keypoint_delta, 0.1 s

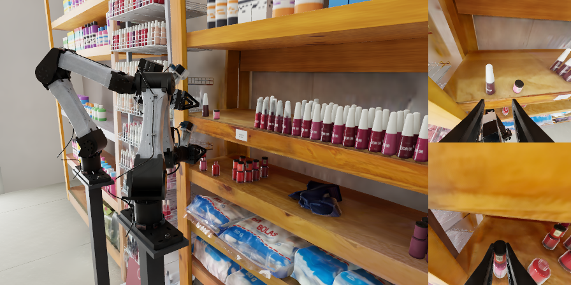R -47 298 1120, 67 9 73, 74 -2 -67, 21. L -74 116 1071, 84 27 48, 51 -4 -86, 46. Camera 379, 0 23 97, 100 0 0

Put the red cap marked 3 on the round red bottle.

R490487493508499492490500508 L500500500502500496498500504
